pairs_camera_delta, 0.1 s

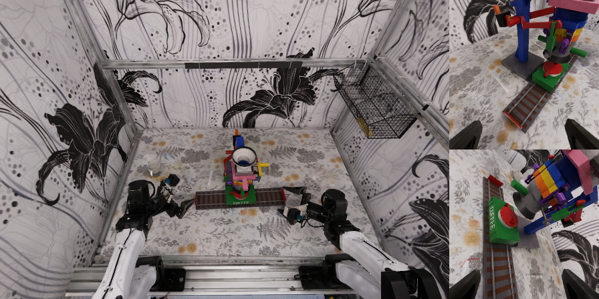R 226 193 820, -80 -23 56, 17 -97 -15, 89. L -146 162 794, 67 -21 72, 68 56 -47, 89. Camera 897, -1 -64 -77

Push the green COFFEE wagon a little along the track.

R: position x=-2 y=-2 z=-10 rotation rx=+0.2 ry=-2.1 rz=-0.3 grip=+1 | L: position x=+1 y=-1 z=+0 rotation rx=+0.6 ry=+0.1 rz=+0.0 grip=+1
